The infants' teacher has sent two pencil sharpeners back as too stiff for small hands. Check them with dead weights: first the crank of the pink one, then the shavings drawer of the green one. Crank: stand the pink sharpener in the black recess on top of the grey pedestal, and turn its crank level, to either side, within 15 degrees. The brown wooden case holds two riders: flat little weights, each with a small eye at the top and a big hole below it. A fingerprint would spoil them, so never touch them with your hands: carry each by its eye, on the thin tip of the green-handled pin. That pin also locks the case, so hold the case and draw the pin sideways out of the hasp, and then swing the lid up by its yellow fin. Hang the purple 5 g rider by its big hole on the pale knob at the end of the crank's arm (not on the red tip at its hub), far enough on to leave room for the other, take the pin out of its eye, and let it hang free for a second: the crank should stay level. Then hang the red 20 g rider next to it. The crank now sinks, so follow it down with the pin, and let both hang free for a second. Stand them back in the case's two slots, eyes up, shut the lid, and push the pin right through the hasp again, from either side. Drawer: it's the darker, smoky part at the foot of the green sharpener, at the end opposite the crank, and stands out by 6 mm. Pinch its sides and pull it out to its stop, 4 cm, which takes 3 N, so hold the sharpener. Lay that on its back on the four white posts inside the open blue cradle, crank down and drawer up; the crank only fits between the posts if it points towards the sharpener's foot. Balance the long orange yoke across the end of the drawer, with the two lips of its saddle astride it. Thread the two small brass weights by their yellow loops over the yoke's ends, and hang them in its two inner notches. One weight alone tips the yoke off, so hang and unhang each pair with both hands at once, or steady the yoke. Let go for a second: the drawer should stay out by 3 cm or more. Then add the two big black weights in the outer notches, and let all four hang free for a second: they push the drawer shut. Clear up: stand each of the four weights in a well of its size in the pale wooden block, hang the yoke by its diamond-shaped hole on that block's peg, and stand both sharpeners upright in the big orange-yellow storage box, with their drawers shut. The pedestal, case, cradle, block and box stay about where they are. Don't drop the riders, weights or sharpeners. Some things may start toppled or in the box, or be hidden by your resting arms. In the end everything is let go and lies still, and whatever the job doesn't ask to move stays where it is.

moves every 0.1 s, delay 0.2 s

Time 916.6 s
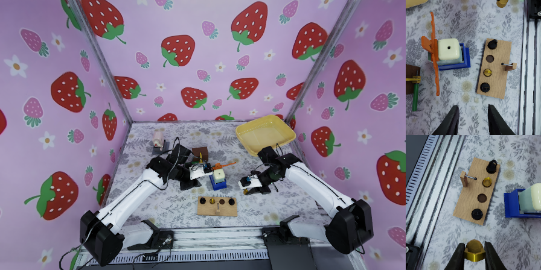C549 R544691325442581489477497597023 L493680333554584507507504400033

R448540516503520495490 L498497494
R449538527506520498490 L499496497
R459530534509518502490 L500495499
R465525534510514505490 L501495499
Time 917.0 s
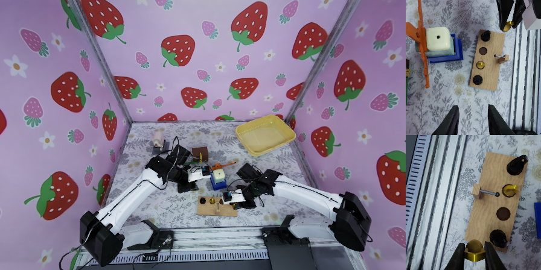C549 R531706317454588488485505599023 L490682330551586502506499400033

R472514531510510507490 L501496500
R474506527510506509490
R478497521509503509490
R482494517508502508490
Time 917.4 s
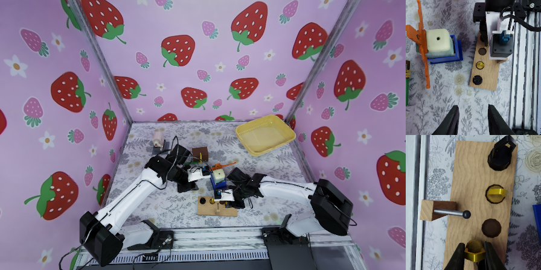C549 R525718323456590496497503600023 L490681329551586502505499400033

R486494513506502507490
R488493510505502506490
R490493509505501505490
R490493508505501505490
